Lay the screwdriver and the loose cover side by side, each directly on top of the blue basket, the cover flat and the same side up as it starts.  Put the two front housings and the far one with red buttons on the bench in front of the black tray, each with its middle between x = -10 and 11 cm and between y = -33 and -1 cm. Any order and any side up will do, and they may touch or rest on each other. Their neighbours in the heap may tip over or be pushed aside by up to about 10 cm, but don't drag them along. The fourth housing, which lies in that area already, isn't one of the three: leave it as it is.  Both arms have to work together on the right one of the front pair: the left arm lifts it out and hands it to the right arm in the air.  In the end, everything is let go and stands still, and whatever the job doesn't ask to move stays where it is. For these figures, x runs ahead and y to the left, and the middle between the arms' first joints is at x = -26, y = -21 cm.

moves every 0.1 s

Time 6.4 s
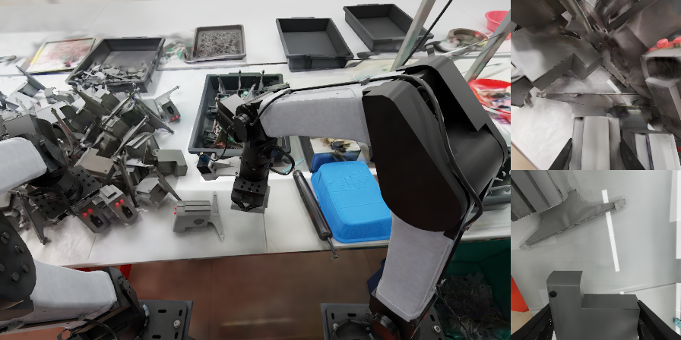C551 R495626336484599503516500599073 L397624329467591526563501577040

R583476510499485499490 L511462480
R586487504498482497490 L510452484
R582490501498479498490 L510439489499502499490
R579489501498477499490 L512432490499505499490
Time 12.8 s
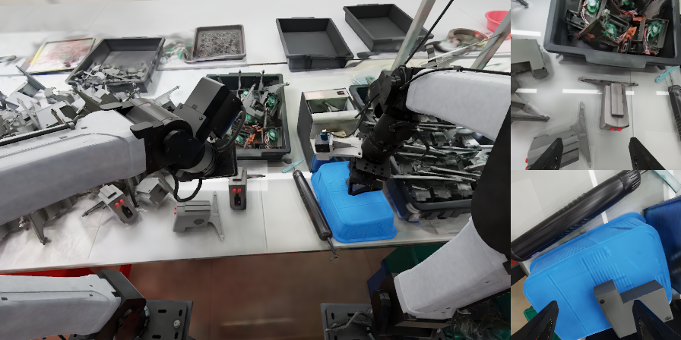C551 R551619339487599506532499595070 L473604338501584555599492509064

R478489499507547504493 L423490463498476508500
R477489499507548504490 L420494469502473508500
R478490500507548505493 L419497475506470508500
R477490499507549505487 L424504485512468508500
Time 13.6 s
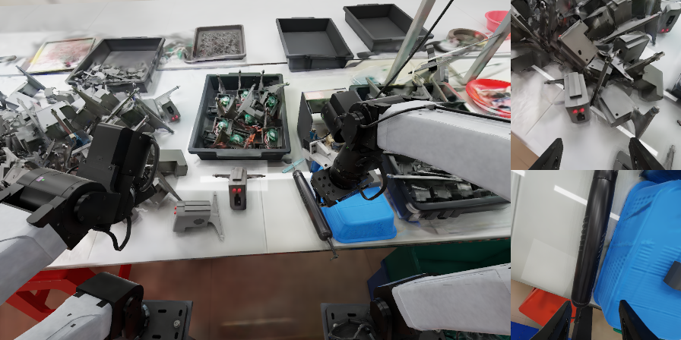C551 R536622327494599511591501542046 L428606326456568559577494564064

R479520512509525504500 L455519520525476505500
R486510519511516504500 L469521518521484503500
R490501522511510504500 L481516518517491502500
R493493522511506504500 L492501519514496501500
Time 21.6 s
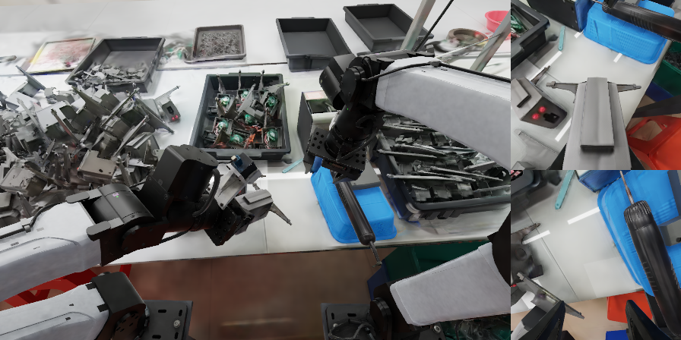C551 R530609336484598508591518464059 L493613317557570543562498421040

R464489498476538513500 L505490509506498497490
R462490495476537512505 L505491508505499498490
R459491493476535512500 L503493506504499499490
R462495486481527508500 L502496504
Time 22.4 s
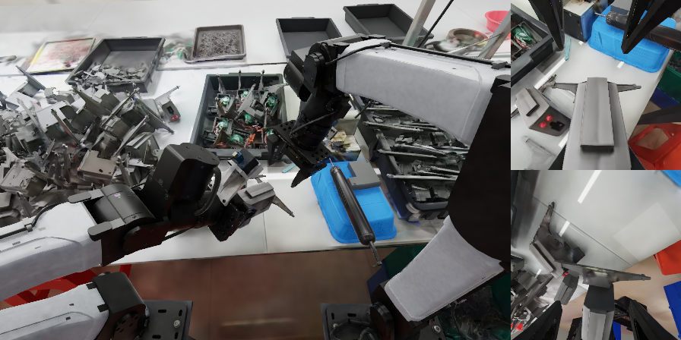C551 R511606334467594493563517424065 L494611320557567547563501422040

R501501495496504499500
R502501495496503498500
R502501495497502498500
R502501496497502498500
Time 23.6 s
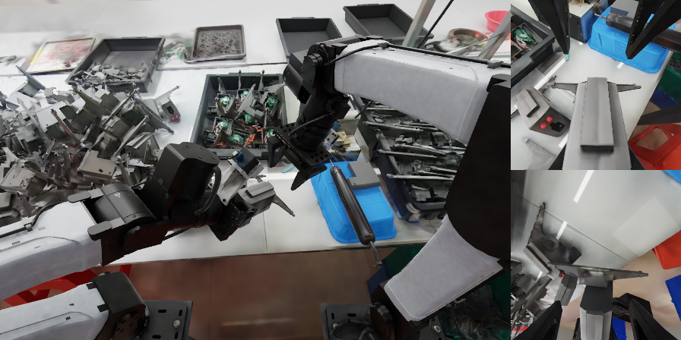C551 R511606333467594490560513421065 L494610320557567547563501422040

R500498502
R499498502
hold
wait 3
R493505494497498499500
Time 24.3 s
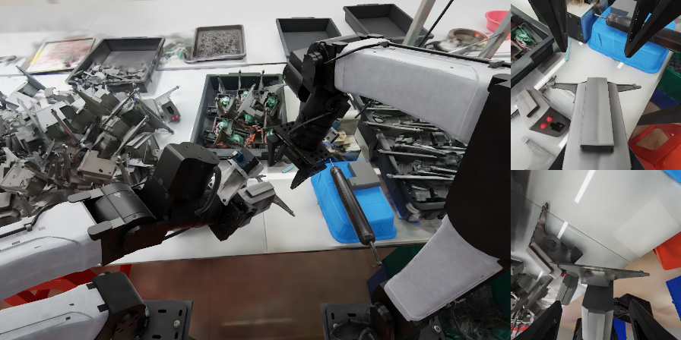C551 R511606333468594491560513421065 L494610320557567547563501422040

R486511488494497498500
R480515483492497497500
R479516481491499497500
R481514482491501497500
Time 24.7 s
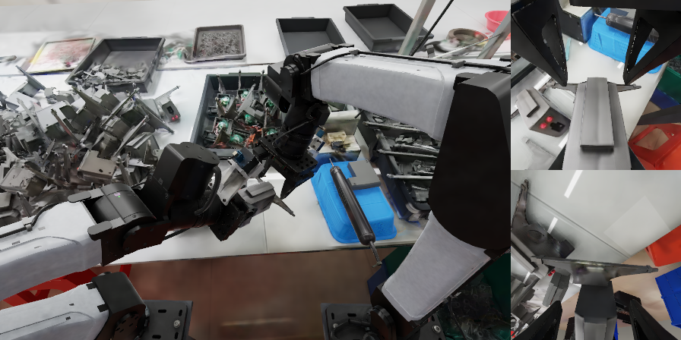C551 R505610329472594483565506424065 L494610320557567547563501422040

R483513483492503497500
R489509489494503498500
R494504494496503499500
R498502498498503500500
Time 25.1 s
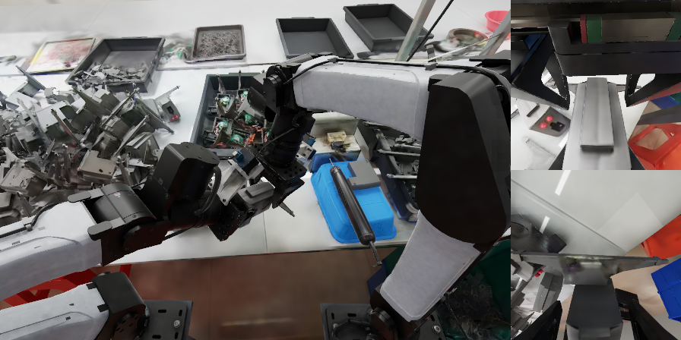C551 R501613325475594478565500424065 L494610320557567547563501422040

R499501499498503501500
R499500499499502501460
R499500499499501501460
R499500499499501501460
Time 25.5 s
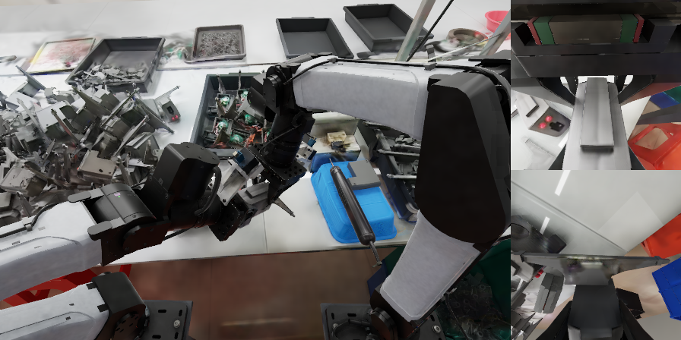C551 R501613325474594478564500423040 L494610320557567547563501422040

R500500498499501501461
R500500499499501501461
R500500498499501501461
R499500498
R499500498
hold
L500499500500500500523
L500499501500500499523
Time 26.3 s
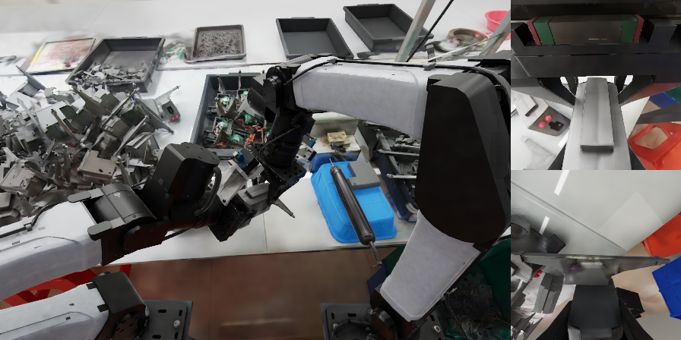C551 R501613325474594477563499423040 L494610319557567547562501422051

L500499501501500499521
hold
R502500501 L493491495503500497500
R503501502 L487482491505500495500
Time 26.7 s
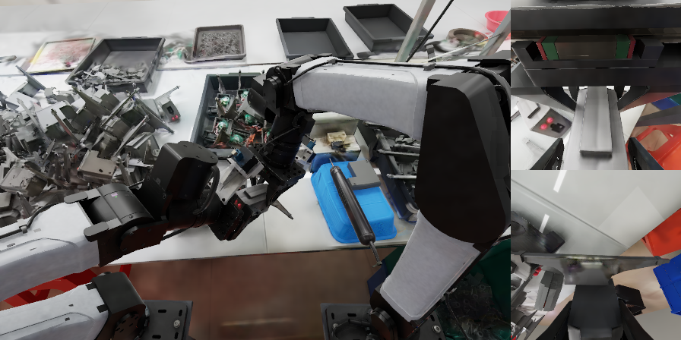C551 R500613324472593477563499422040 L494607319560564549562501422062

R502500502 L476472489506498494500
R502500502 L467474489504496496500
R502500501 L456484511497489502500
R502500501 L453489532492484506500
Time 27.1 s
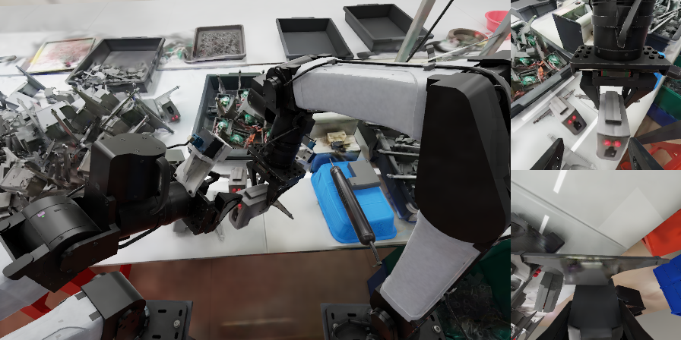C551 R501613325473594477563499422040 L484594321559553560571502429062

R502510498501500499490 L452495547487481509496
R501520494501501500490 L456499549485482509500
R501528493 L459499550485481507495
R498529496501502501490 L460496552487479505500
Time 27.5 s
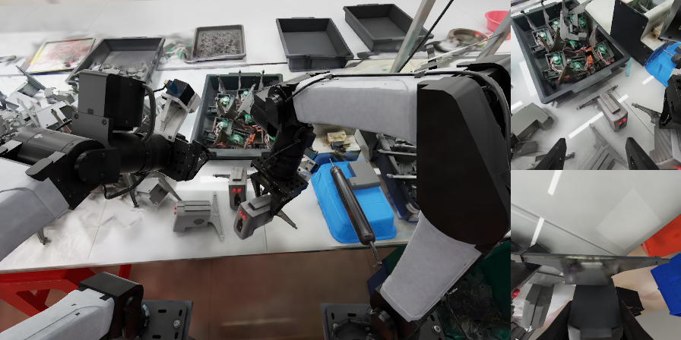C551 R503621322475594475562496422040 L469591341538566565586499450057

R495527501503502502490 L462498555488474503500
R493527503503502502490 L461500558489469502500
R493527504502502501490 L464504559490465500500
R493528505 L464507560491461499500
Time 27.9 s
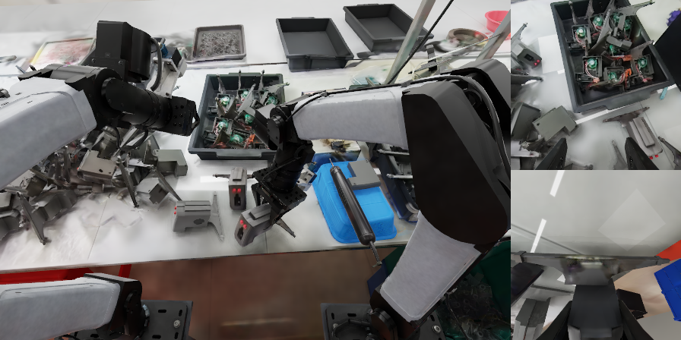C551 R502628321474594478562499421040 L460590362519573565597497475056

R494521504 L466510558492458497500
R495514502 L468510558494457496500
R496507501 L469511556494455496500
R497505500 L470513553494455496500
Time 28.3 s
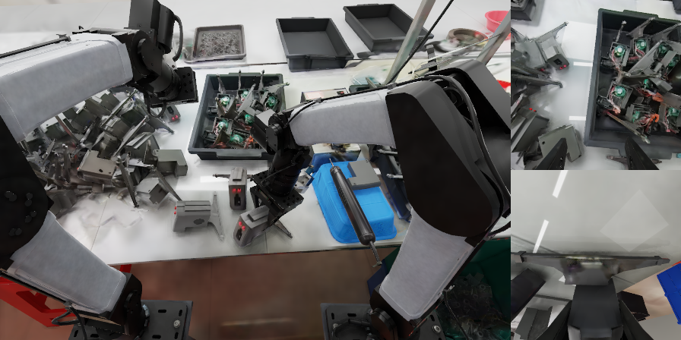C551 R502631323473594479561500421040 L454591384498576565599492514056

R498505498 L468517551494455496500
R498505497 L466522549493456496500
R499505497 L463529541492462497500
R500503498 L458534534492468498500
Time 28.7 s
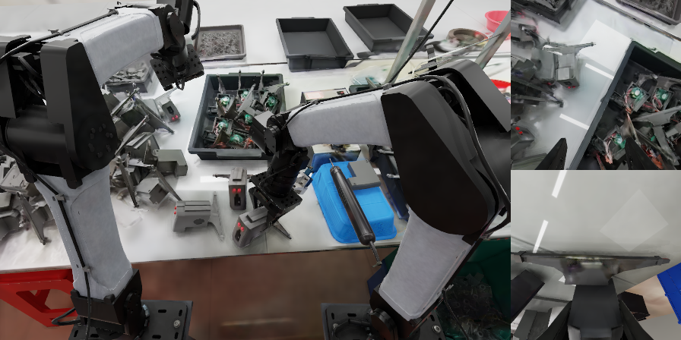C551 R501632322473594478561499421040 L448594405480578560586485548056

R500502499499500500528 L452541522492478500500
R500500500500500500528 L451544518492485502500
R500500500500500500525 L457541513493491502500
L465535513495495502500
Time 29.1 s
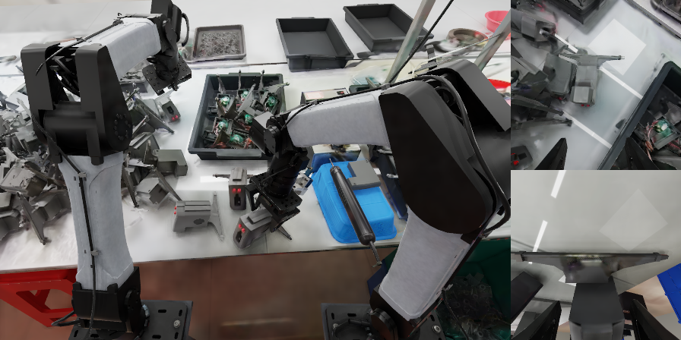C551 R501633322473594478561499421067 L435605413472581552578487561056

R502490502503500502500 L478524507496497502500
R505480503506500504500 L489514503497499502500
R508463506511500507500 L494509500498500502500
R510449509515499509500 L495509499497500502500
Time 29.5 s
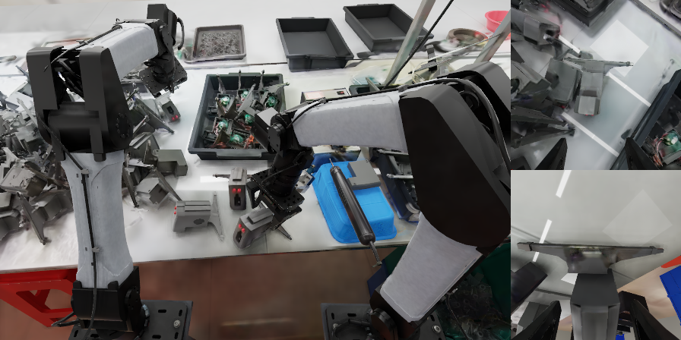C551 R502627323470594484560505421067 L432607415471580552577486563056

R512449510515499508500 L495510497497500502500
R512458507512499506500 L495511496496500502500
R509476503507498503500 L496510496496500502500
R505486503504498502500 L495510496496500502500
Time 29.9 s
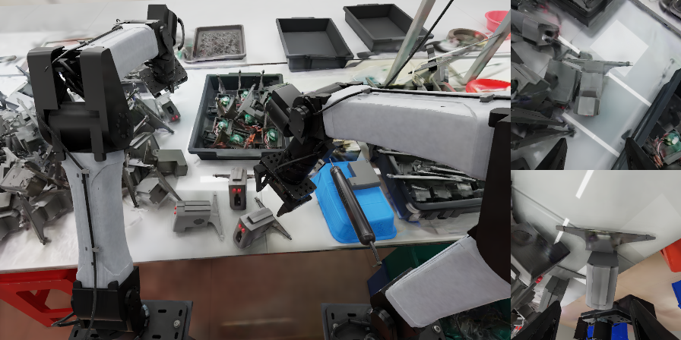C551 R504617324464593493559517421067 L432608415471580552577487562056

R503490503503498501500 L496508496497500501500
R502491504503499501500 L496505496
R502491504503499501500 L496502497
R501491505503499502500 L498502497
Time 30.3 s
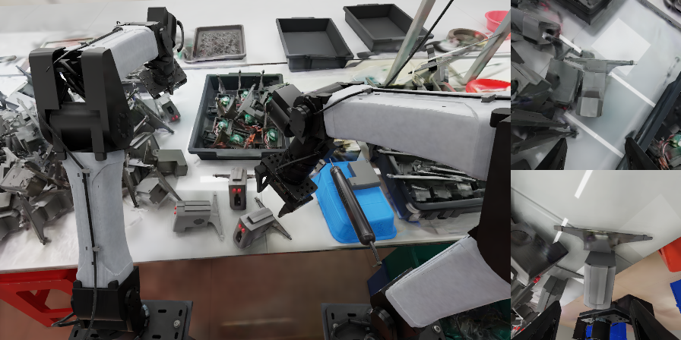C551 R505617324465593493560517422067 L431609415471581551577489562056

R501491505503499502500 L499502497
R500492504503499502500 L500502498
R499494503 L500502498
R499497501
